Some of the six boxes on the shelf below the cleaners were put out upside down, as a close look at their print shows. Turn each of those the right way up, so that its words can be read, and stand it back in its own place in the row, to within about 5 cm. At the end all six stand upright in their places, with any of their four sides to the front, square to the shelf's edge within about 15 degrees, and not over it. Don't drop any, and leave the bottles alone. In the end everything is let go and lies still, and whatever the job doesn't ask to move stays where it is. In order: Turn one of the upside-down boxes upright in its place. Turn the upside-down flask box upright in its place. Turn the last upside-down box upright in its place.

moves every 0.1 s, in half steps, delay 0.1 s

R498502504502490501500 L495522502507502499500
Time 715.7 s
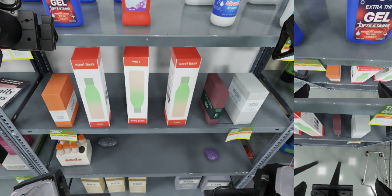C543 R577544336497587549600499508092 L438540351492551585600503507092

R495504506506482501500 L488546503514504498500
R490508511510468503500 L481582502517506497500
R485510517513458504500 L485598499521510499500
R481508522520446505500 L485618499518514500500
R477506525524440505500 L484632501513514500500
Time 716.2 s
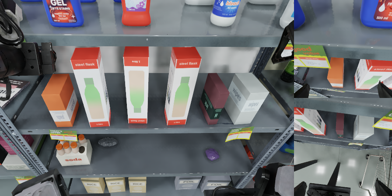C543 R577547337487585551597500526092 L430561351490539592599503510092

R474506527529434505500 L484638501507514499500
R471504528531432504500 L486646502501512498500
R470502530536432504500 L484646506493510497500
R472500531539434503500 L483648507485506495500
R473498529539438501500 L483636512478504494500
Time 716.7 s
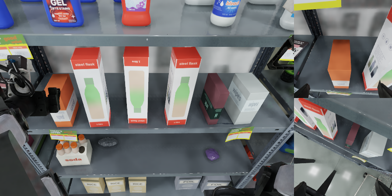C543 R574549341465577554581495559092 L425592353493541591600501507092

R475496530541440502500 L483626516474502494500
R478496527539448503500 L484596523477500498500
R480494524537456502500 L483576527479498501500
R485492517528470502500 L486534524489500504500
R489488513521482503500 L484502523498500508500
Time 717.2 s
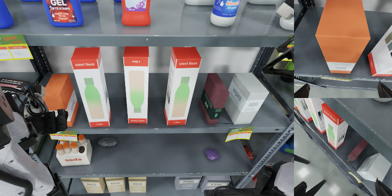C543 R571550344450568554563485576092 L423613355496556583600495508092

R494490508513490504500 L484480523506500510500
R497494507509494504500 L487480523505502509500
R497496507507496503500 L489482519505502507500
R497496505505498504500 L490482520505502507500
R497496505 L493488514505502504500
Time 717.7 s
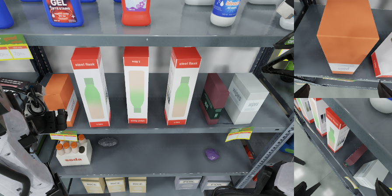C543 R571550344448565555560482578092 L422611357495555584600498508092

R500498504 L496492509
L497496505
L499496502
hold
hold
